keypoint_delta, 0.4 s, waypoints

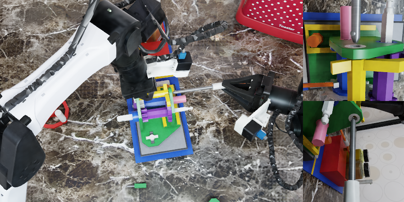R 169 726 313, -93 13 34, -5 -97 25, 14. L -15 714 291, 27 95 -16, 16 -20 -97, 13. Camera 853, -1 93 36, 100 1 0

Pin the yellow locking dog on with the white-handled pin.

R500500500499487503501513497 L501504500500501514504496489
